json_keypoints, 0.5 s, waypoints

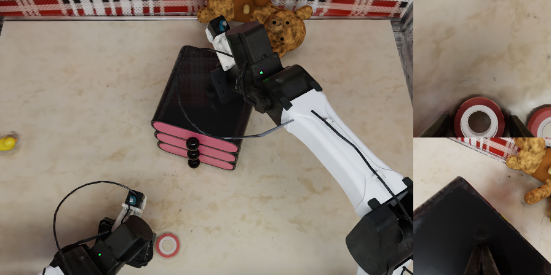R 475 -34 197, 59 33 -74, 49 -87 0, 0. L 178 160 17, 47 -14 -87, -32 -95 -1, 63. Camera 52 12 885, 37 -2 -93, -2 -100 1
{"right": {"points": [404.0, -73.0, 285.2, 469.9, -24.8, 196.7, 479.7, -42.3, 196.7]}, "left": {"points": [122.1, 177.9, 121.6, 164.9, 120.9, 16.5, 191.3, 200.1, 17.4]}}

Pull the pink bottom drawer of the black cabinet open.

{"right": {"points": [405.2, -73.5, 274.1, 467.3, -26.7, 182.1, 477.1, -44.1, 182.0]}, "left": {"points": [139.1, 161.1, 151.5, 199.6, 96.4, 60.4, 226.5, 175.8, 60.4]}}
